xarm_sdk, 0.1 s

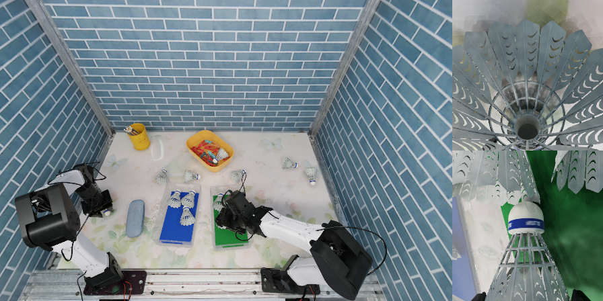R 200 -70 49, 25 49 -84, -15 -83 -53, 61. L 249 422 29, -8 -5 -100, 56 -83 0, 40. Camera -121 -67 881, 64 -1 -77, 0 -100 1
right.set_servo_cartesian([199.7, -69.7, 49.3, -147.6, -7.9, -15.2])
right.set_gripper_position(566)
left.set_servo_cartesian([249.5, 422.1, 28.8, -179.9, 5.4, 33.9])
left.set_gripper_position(371)

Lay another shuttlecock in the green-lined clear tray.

right.set_servo_cartesian([203.2, -67.0, 47.9, -147.2, -8.4, -15.7])
right.set_gripper_position(549)
left.set_servo_cartesian([251.2, 422.8, 22.8, -180.1, 4.4, 33.4])
left.set_gripper_position(317)
